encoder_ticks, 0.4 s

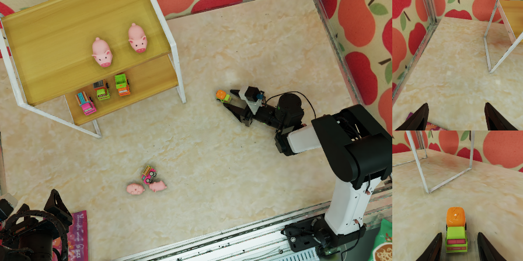R joints 3 130 41 70 -40 -11, 436 -172 21, 69 68 -24, 70 -72 -2, 46. L joints 10 46 33 -22 1 0, 278 352 182, 81 14 -57, 18 -98 0, 70. Camera 235 -2 769, 18 -5 -98, -27 -96 0
2081,3527,2513,2850,1594,1921,46,2163,2569,2424,1795,2054,2045,70

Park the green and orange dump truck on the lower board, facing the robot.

2089,3535,2518,2882,1586,1920,45,2163,2569,2424,1795,2054,2045,70
